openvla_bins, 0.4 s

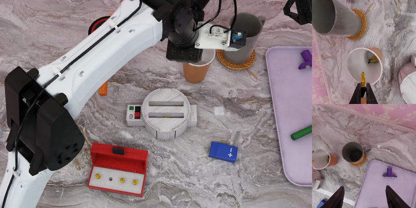R 286 -190 605, -15 -9 98, 95 -30 12, 64. L 83 -128 696, 31 9 95, -14 99 -5, 9. Camera 723, -2 -45 -89

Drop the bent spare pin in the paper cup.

128 128 128 128 128 128 174 128 128 128 128 128 128 0
